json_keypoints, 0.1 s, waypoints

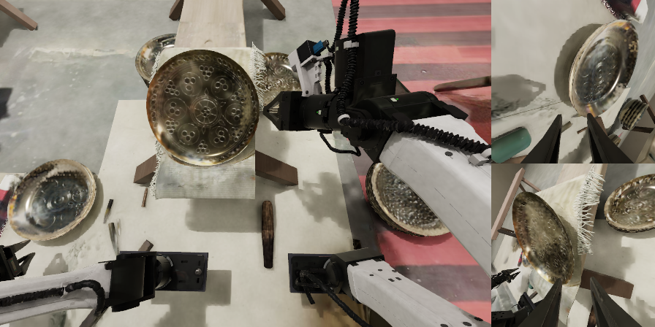R 320 -55 334, 47 60 -64, 34 -80 -50, 39. L 38 590 107, 50 12 -86, 84 17 51, 34. Camera 57 -2 708, 36 2 -93, 1 -100 -1
{"right": {"points": [263.5, -127.1, 410.9, 310.3, -31.4, 348.4, 330.3, -78.6, 319.0]}, "left": {"points": [-21.4, 575.3, 210.0, 61.1, 595.1, 120.9, 15.4, 585.6, 93.0]}}

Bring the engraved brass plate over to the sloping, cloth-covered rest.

{"right": {"points": [264.3, -127.7, 411.0, 310.0, -32.2, 347.6, 329.5, -78.0, 318.8]}, "left": {"points": [-18.5, 572.6, 205.3, 67.4, 589.2, 118.9, 23.5, 579.4, 89.9]}}
